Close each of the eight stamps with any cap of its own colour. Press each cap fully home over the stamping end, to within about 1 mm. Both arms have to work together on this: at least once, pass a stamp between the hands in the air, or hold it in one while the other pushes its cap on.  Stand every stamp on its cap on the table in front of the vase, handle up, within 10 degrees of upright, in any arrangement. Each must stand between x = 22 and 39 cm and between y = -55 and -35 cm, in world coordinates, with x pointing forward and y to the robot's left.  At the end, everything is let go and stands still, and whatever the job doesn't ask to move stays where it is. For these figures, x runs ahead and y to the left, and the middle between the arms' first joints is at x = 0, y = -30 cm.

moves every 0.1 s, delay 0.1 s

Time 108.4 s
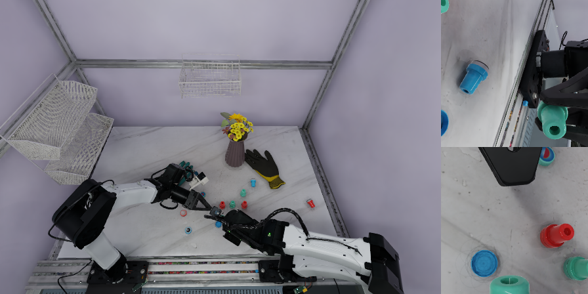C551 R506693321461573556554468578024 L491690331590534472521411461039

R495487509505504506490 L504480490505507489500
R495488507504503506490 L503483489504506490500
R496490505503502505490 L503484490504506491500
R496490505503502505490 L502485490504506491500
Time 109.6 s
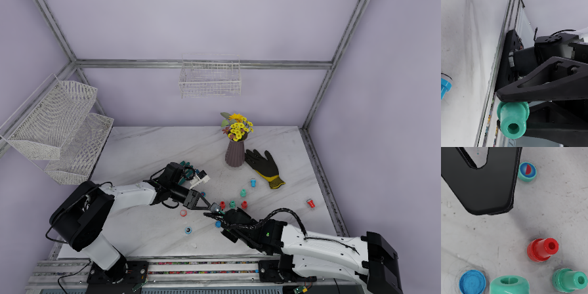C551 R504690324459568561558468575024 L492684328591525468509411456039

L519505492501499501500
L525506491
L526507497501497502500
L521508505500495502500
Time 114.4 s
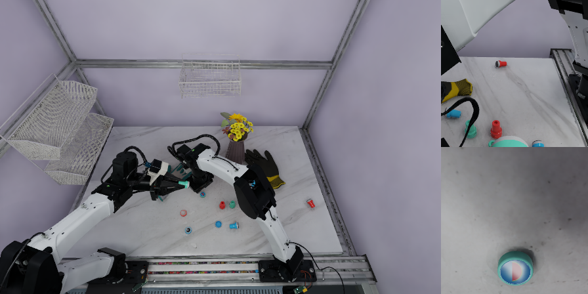C551 R480704358500600503575498566039 L470653336599513501501500400017

R501502498
hold
hold
hold
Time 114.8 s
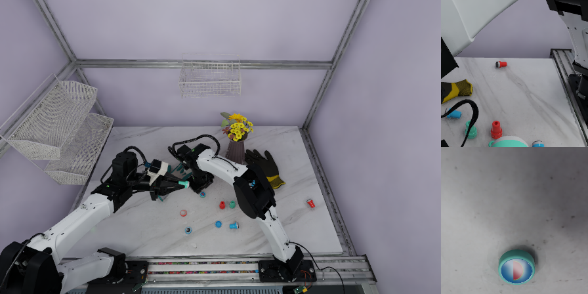C551 R480705358500600502575498566039 L470652335599513501501501400017

hold
R501512501
R502523501
R503531501
R501533502
R498524504
R496516505502500502500
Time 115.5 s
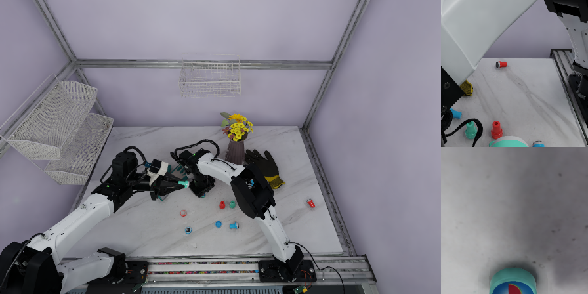C551 R481714357502600500575498566039 L470652335599513501501501400017

R496510505502500502500
R498509504
R500509502
R501510500
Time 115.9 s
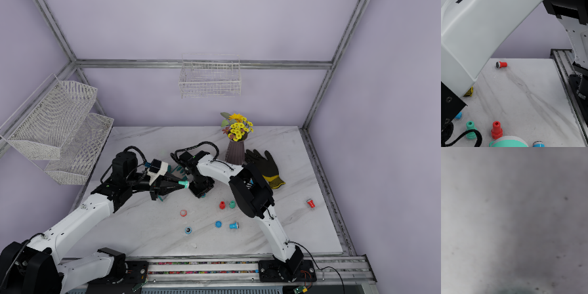C551 R480715358501600502575498566039 L470652336599513501501501400017

R501508501
R500507500
R500506500
R501506500
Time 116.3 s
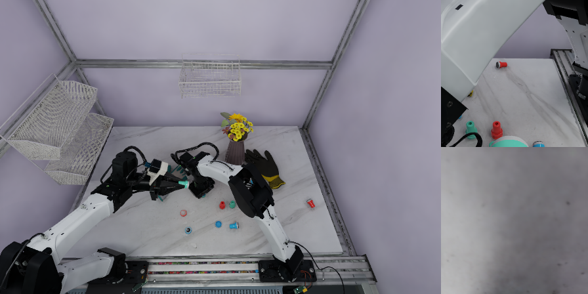C551 R480716358501600502575498566039 L470652336599513501501501400017

R501506500
R501505500
R501504500
R501504500
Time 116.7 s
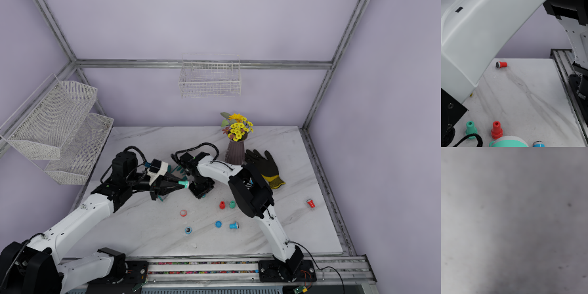C551 R480717358501600502575498566039 L470652336599513501501501400017

R501504500
R501503499
R501503499
R501503499
R501503499
R501503499
R501503499
R501503499
R501502499 L511502500
R500500500 L521503500
R500500500500499500461 L523504500
R500500500500499500461 L520507503
R498500498499499500477 L510509505497498501490
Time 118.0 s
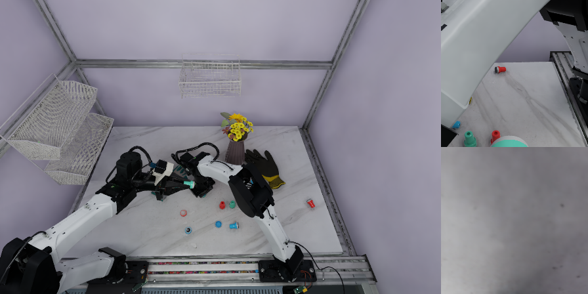C551 R481717358501600502576498565024 L476651335599512500500504400017

R498500498499499500477 L505509504496498501490
R498500498500499500477 L502509502497499501490
R498500499 L502509501497500501490
R498491499 L502509500497500501490
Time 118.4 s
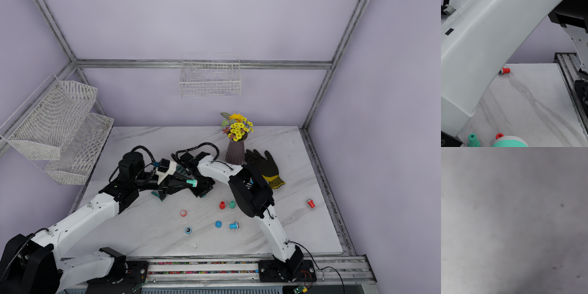C551 R481717358501600502576498565024 L477651336599512502501504400017

R499482499 L502509500497500501490
R500464496500507510490 L501508500497500501490
R500445493501515519490 L501507499
R502430489501526533490 L500505499
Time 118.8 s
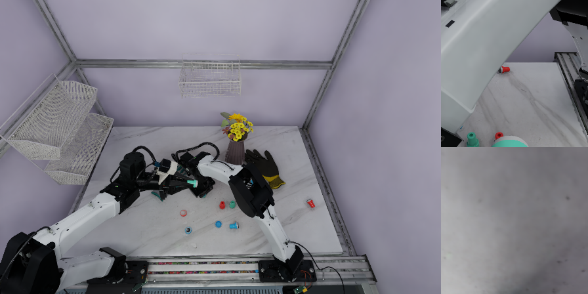C551 R482716355498600498578502563024 L477652336599513502502502400017

R500416491502534545490 L500503499
R497415493500536554490
R492420493498535559490
R489423491494529562490
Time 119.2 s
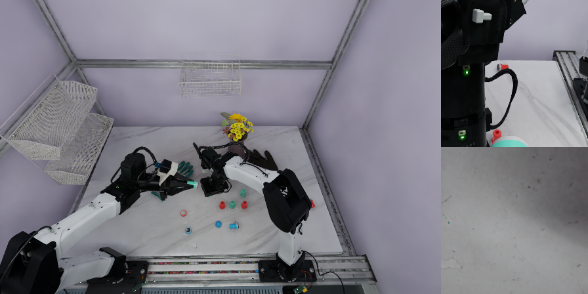C551 R489696349459591504587538531024 L477653336599513502502501400017

R488420489492523565490
R490408486490513567490
R493397481490505569490
R493396479494496559490
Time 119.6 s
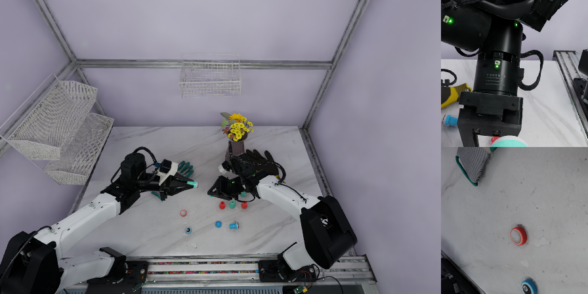C551 R491681344417555509555583500024 L477653336599513502502501400017

R493399475497490549490
R489415479502489534490
R488435482504491523490
R492455488505494514490
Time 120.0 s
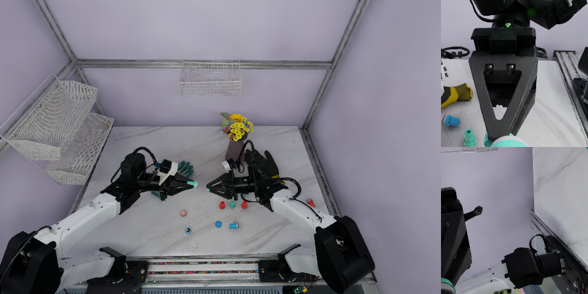C551 R489662339402521502521598495024 L477653336599513502502501400017

R495468491506496509490
R499475494506498506490
R499478495507499505490
R499479495507499505490
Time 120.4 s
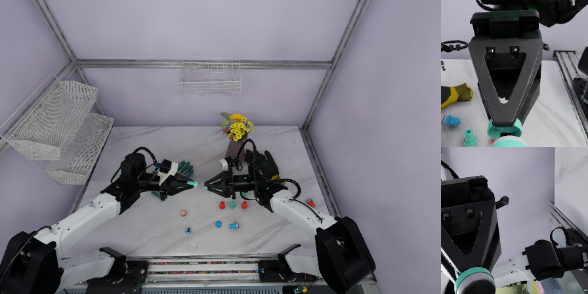C551 R488659338402518499518598493024 L477653336599513502502501400017

R500479495508499505490
R500481496507499504490
R500487497505499503490
R499494499
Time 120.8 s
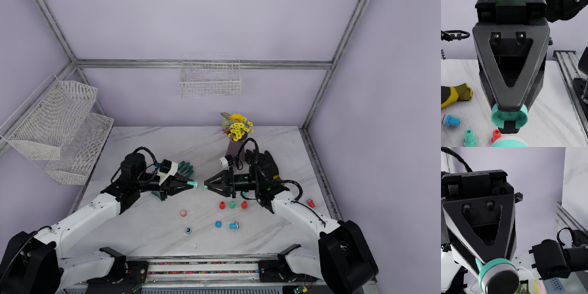C551 R488654337401514499514599499024 L477653336599513502502501400017

R499497500
R500499501
hold
hold
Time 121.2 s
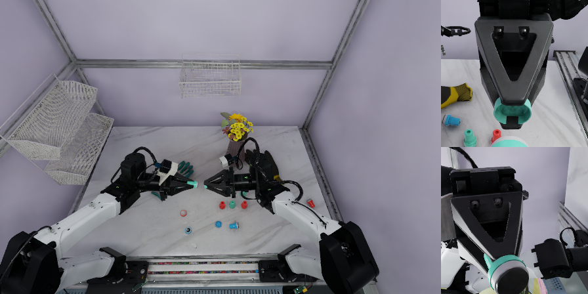C551 R488654336401513499513599500024 L477653336599513502502501400017

R498499501 L505500499
R495499501 L511500499
R494499501 L511499499
R494498503 L508499501
R496499505 L503498503
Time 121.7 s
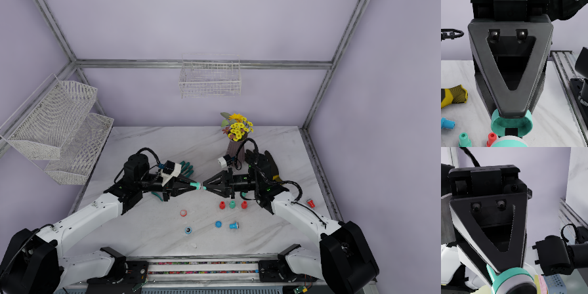C551 R486653335401513497513599500024 L480654335599514500500501400017

R498499507 L501498503
R498500507 L501498502
R498501507 L501498502
R498501507 L501498502
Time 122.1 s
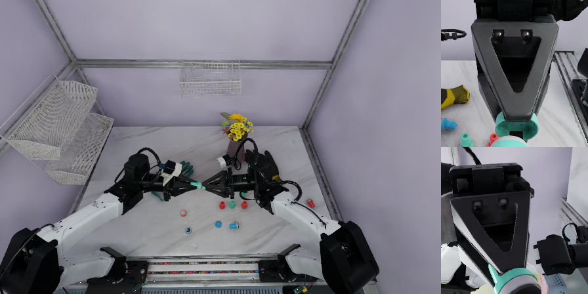C551 R486653335401513497513599500024 L480654336599513501501501400017

R499501505 L501498501
R499500503 L501498501
L501498500
L500498500
